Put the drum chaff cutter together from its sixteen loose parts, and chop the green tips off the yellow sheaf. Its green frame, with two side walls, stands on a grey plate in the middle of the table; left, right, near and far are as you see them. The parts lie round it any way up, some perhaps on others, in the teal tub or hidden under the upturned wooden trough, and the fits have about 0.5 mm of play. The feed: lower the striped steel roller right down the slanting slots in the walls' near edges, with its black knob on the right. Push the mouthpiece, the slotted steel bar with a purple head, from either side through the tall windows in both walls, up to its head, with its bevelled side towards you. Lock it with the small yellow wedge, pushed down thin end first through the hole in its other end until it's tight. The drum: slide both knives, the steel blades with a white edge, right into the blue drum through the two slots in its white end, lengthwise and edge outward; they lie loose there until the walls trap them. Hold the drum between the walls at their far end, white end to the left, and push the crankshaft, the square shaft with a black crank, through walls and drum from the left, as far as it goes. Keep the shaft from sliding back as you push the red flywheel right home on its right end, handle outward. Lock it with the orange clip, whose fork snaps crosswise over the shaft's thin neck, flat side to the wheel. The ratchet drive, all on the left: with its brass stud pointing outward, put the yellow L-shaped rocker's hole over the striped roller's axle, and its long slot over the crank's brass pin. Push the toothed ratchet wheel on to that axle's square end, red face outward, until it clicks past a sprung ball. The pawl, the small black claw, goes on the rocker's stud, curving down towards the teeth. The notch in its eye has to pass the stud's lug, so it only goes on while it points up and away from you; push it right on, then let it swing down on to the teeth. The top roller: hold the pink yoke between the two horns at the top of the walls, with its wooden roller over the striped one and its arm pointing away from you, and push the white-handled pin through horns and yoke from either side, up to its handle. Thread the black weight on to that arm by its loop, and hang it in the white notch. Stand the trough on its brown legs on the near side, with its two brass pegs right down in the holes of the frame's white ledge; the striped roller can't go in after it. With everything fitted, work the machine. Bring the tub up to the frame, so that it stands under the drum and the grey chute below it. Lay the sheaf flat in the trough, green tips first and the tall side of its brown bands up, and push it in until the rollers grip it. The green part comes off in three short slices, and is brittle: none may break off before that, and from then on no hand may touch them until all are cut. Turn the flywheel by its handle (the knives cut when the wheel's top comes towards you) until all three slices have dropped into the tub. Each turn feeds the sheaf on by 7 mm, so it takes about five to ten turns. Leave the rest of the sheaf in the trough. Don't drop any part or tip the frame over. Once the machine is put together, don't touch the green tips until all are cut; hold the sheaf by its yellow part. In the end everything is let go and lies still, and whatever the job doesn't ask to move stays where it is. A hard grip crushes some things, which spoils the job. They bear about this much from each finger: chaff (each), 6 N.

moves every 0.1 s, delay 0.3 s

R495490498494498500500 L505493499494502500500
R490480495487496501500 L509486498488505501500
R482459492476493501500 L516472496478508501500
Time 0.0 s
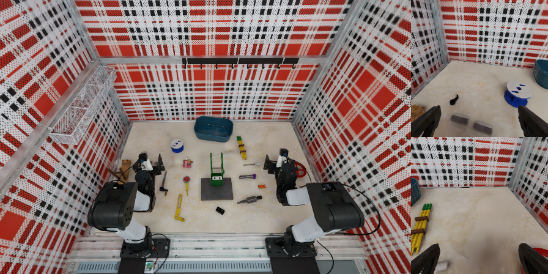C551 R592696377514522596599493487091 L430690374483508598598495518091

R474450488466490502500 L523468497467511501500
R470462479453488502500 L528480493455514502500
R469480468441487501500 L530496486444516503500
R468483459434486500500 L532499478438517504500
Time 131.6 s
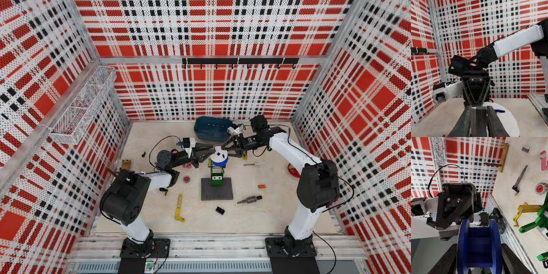C551 R518659359403519482516598514047 L509648356594472517520508402017

R501502500 L502527503492503505490
R501502499 L503527503490503506490
R501502499 L503527503489503506490
R501502499 L503527503489503506490
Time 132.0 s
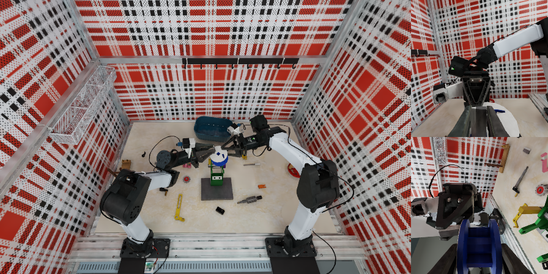C551 R518659360403519482516597516047 L509648356594470517521511403017

R501502499 L503526503489503506490
L503526503489503506490
L503526503489503506490
L503526503489503506490
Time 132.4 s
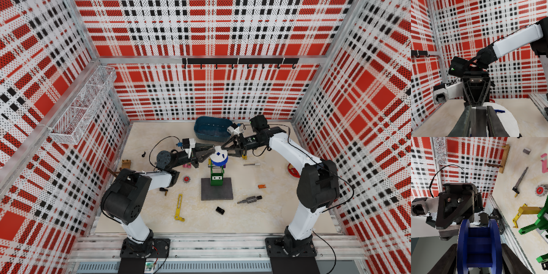C551 R518659360403519482516597516047 L509648356594470516520511403017

L502524502489503506490
L502522502490504506490
L501518501491503506490
L501513501492503505490
L500509500493503505490
L499505500494503504490
L498501499496502503490
L498497499498502502490
L497493498
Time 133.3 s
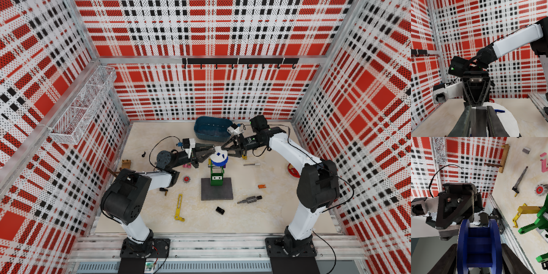C551 R518659360403519482516597515047 L509648356594471517520510403017

L496489498500502501490
L496487498501502501490
L496487498502502500490
R500503501 L497488498
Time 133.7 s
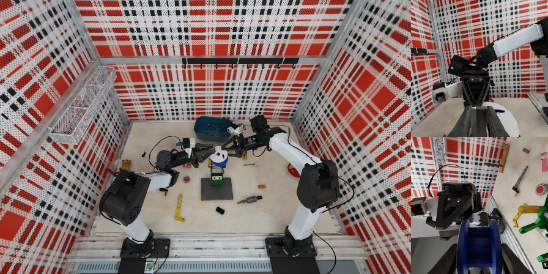C551 R518659359403519482516597516047 L509648356594471517520509402017

R500503501 L497488498
R500503501 L497488498
R500503501 L497488498
R500503501 L497488498
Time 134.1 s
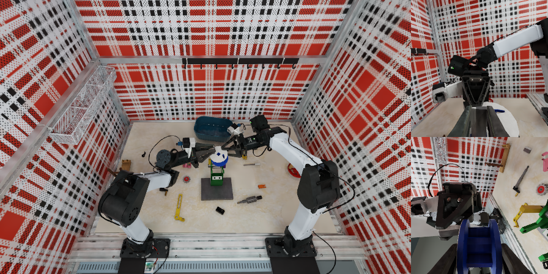C551 R518658359403519482516597516047 L509647355595472516519509402017

R500503501 L497488498
R500503501 L497489498
R500504502 L496490498
R500504502 L496491498
R500504502 L497492499
R500505502 L497492499
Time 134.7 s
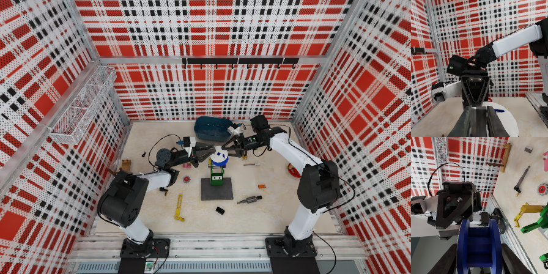C551 R518658359403518482515598515047 L509647355595473515518508402018

R500505502 L497493499503499499490
R500505502 L497493499503499499490
R500506502 L498494499503499499490
R500506502 L498495500502499499490
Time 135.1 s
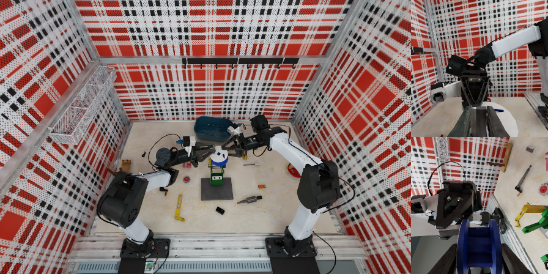C551 R518657359403517481514598516047 L509646355595473514517508402018

R500507502 L499495500
R500507502 L499495500
R500507502 L499495500
R500507502 L499496500
R500506502 L499496500
R500506502 L499496500502499498490
R500506502 L499496500
R500506502 L499496500
R500506502 L499496500
R500506502 L499496500
R500506502 L498495499504499498509
R500506502 L497494499506498497500
R501506502 L497496499506498498500
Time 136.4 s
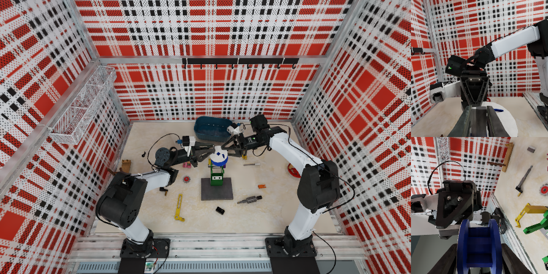C551 R517657359403517481514598516047 L509646355595473514517508402018

R501506502498502497490 L498500499506498500500
L501507500502498502500
R500497498 L503512501501498503500
R500496498498500502490 L504515502500498503500
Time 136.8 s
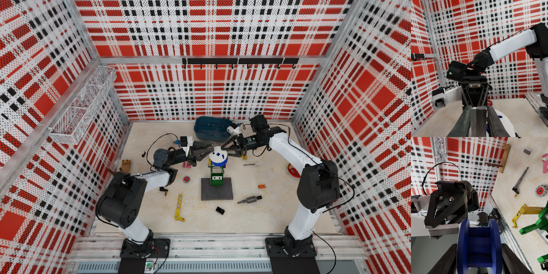C551 R517659359404521482518597518047 L507643354594470513518514403018

R500495498498499503490 L504518503499498503500
R500494498 L505519503498499503500
R500493498500499503490 L505521504497499503500
R500493498 L505522504496499503500
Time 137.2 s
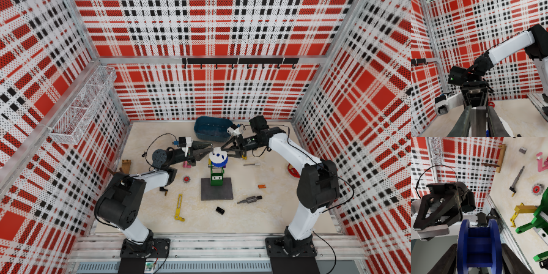C551 R517661359404521483519597515047 L507642353594469512518518403018

R500494499 L506522505495499504500
R500495498 L506523506494499504500
R500496499 L506524506494499504500
R501497499 L506524506494499504500
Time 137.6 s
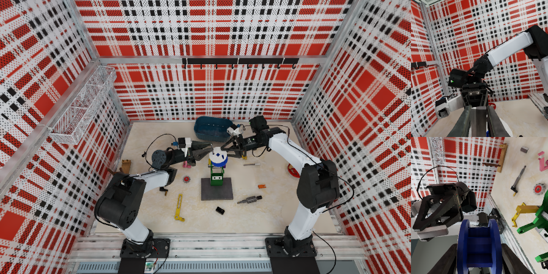C551 R517660359404520482517597515047 L507641353594468511518520404018

R501498499 L506522506494499504500
L505517506495499503500
L503509504497499502500
L502503501
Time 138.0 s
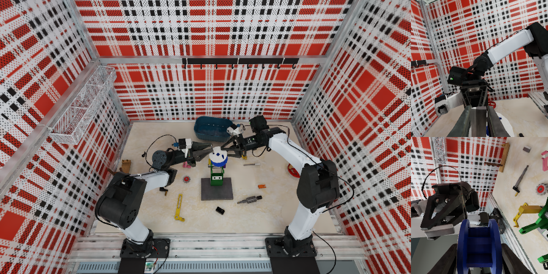C551 R517659359403519482516598515047 L507645354595470513518518403018

hold
hold
R500498499
R499498499
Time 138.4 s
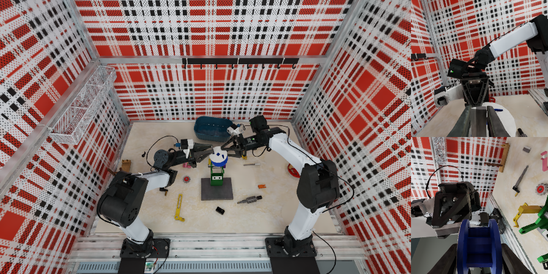C551 R518659359403519482516598514047 L508647355595472514519517403018

R499498499
R499498499 L499496499498497500490
R499498499 L498492499497494499490
R499498499 L498481498497495499490
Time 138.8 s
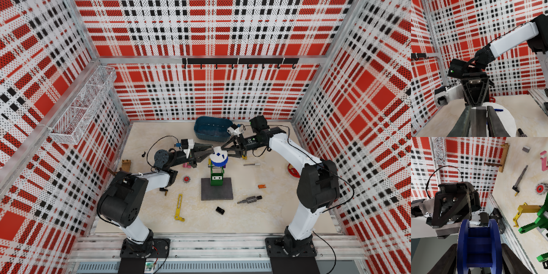C551 R518660359403519482517598514047 L508647355595472514519516403018

L499471497499497499490
L500464496497501498490
R499504502 L501457494495504498490
R499502500 L502454492493506497490
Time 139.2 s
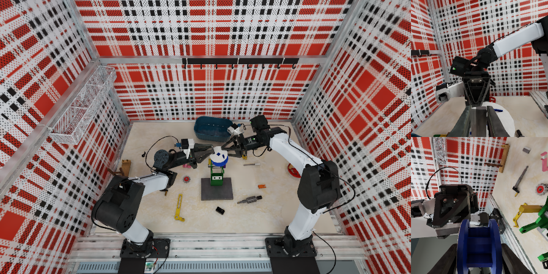C551 R518658359403519482516597516047 L508645354595474520523510403018

R498500497499501500490 L502455490489508497490
R499497494498503500490 L503458488487509497490
R500493492497505501490 L503459487486510497490
R499488492498506502490 L503459486486510497490
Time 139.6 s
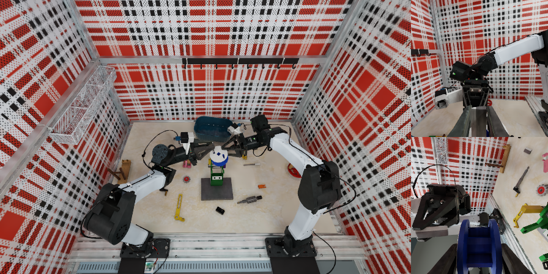C551 R518658359403519483516597516047 L508636353595475519520503402018

R498486494498506502490 L503457485486511497490
R497487496498507503490 L502461485489510497490
R497489498497507503490 L501465486491509498490
R497490499496507503490 L499473488496506498490
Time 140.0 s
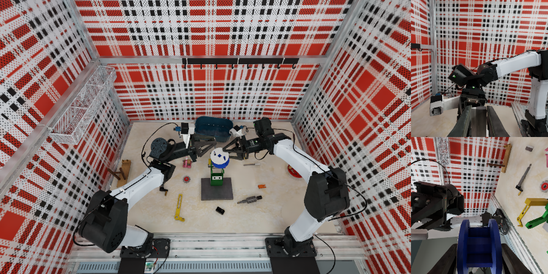C551 R519656355402516486514598513047 L510628351596477516513485402018

R497488501497507503490 L498477490499504498490
R497488502498507504490 L498479490502503497490
R497488501498507504490 L498478490504503497490
R497488501498507504490 L497477490506503497490
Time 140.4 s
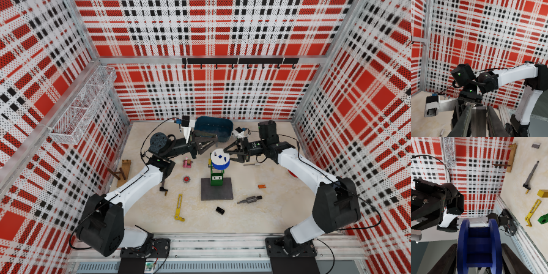C551 R519653351401511489511599508047 L511625350597479514508474404018

R498487502498508505490 L497477490507502497490
R498487502498508505490 L497479491507502497490
R498487503498508506490 L497485493505501497490
R497487504499507505490 L498497497504501498490
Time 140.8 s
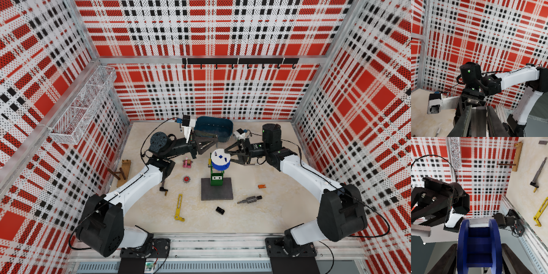C551 R519650348401506491506600503047 L511622349597478513507474404018

R497488505499507505490 L499509500
R497490507500506504490 L500516502
R498493508501506502490 L501522504
R498495509501506502490 L502526506497499502490
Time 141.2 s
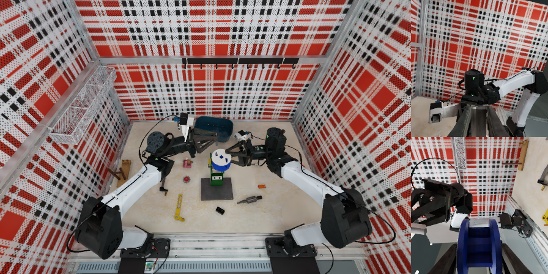C551 R519648347400502493502600500047 L510619347596475510505479402018

R498497509501506501490 L502523507496499502490
R498497509501506501490 L502524507496499502490
R498498509501506501490 L502525508496499502490
R498499508501505500490 L502527508496499502490
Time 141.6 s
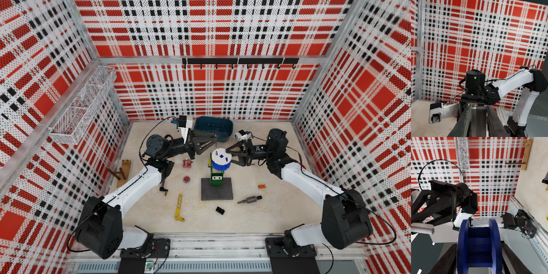C551 R519647346400500493500600500047 L510620346596474509504481402018

R498500506500504500490 L502527509496499502490
R499500504 L502523508496499502490
R499500502 L502520507496499502490
L502518507496499502490
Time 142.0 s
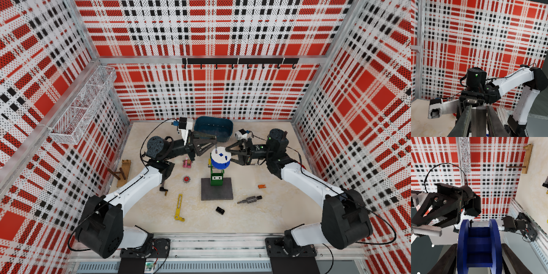C551 R519646348400500497500600501047 L510623346596474509504481402018

L502518507496499502490
L502518507496499502490
L502519507496499502490
L502516507496499502490
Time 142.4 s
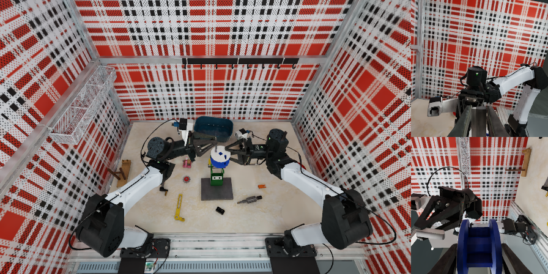C551 R519646349400500498500600501047 L510623346596473509504482402018

L501510505
L500503502
hold
hold
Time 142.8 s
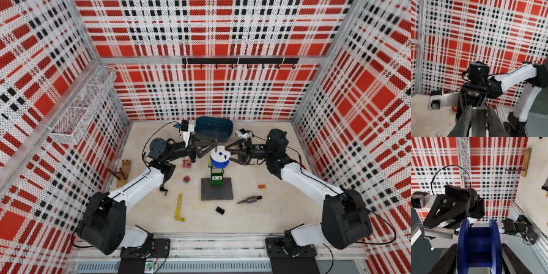C551 R519646349400500498500600501047 L510628347596476510504478403018

hold
hold
hold
L498502502500498500490
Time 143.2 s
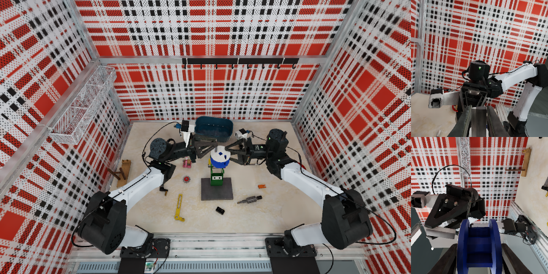C551 R519646349400500498500600501047 L510628347596476510504478403018

L497505503500497500490
L497507503500497499490
L497504502501497499490
L497499502502498499490
L498496501
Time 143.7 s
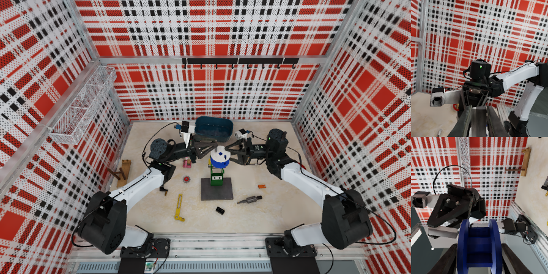C551 R519646349400500498500600500047 L510630348596476512506477403018

L498495501
L498496501
L498495500
L498496500
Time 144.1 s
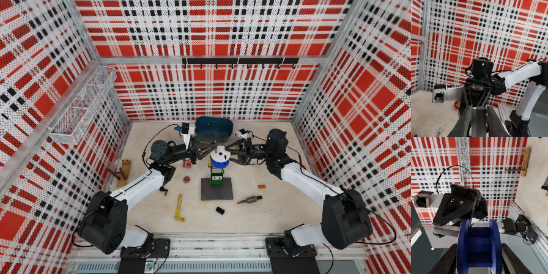C551 R519646349400500498500600500047 L510631348596476513507477403018

L498496501
L499497500
L499498500
L500498500
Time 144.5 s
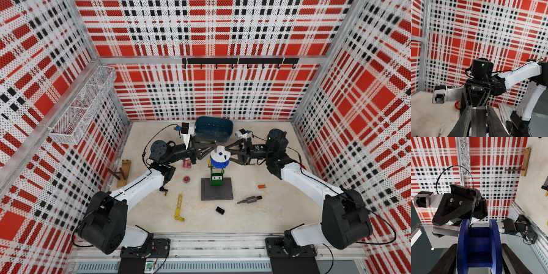C551 R519646349400500498500600500047 L510631348596476513507478403018

hold
hold
L500500499
L500501499
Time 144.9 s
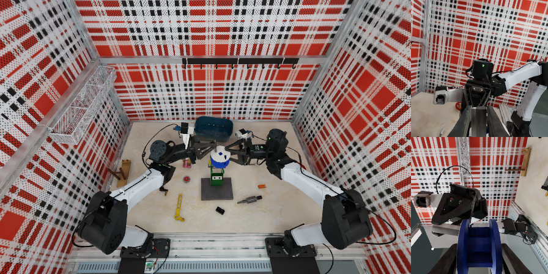C551 R519646349400500498500600500047 L510630348596475513508478403018

L501504499499501500490
L501507498
L501508501500501500490
L500509504501501500490
L501511505504500501490
L501510503508500502490
L501508497512501502490
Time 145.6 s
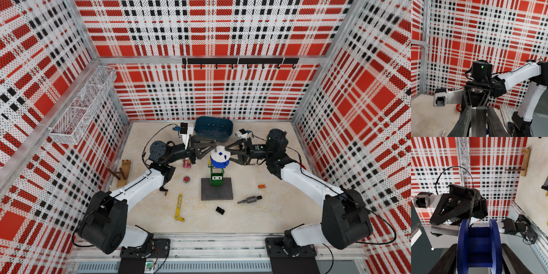C551 R519646349400500498500600500047 L510630349596474512507481402018

L501507494514502503490
L502509492513502503490
L503511491512502503490
L503513493507502502490
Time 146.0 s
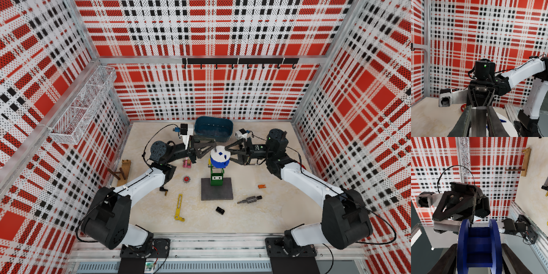C551 R519646349400500498500600500047 L509631349596473511509492401018

L504515494503502502490
L504515496500502502490
L504512496499502502490
L503511497498502502490
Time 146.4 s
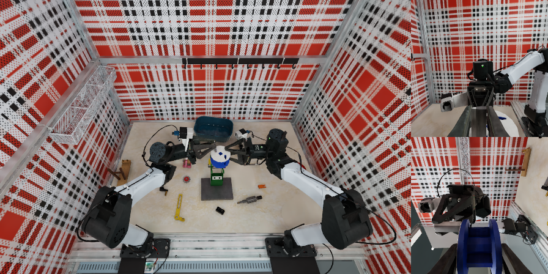C551 R519646349400500498500600500047 L509631348596472509510501400018

L504511498498502503490
L504512498497502503490
L503511498497502502490
L503511498497502502490
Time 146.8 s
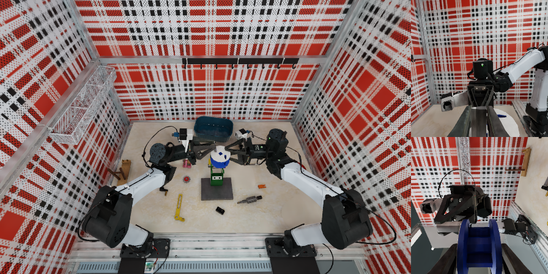C551 R519646349400500498500600500047 L509631348596472509510503401018

L503510499497503502490
L504509499496503502490
R501498501 L503508500496502502490
R501498501 L503508500496502503490
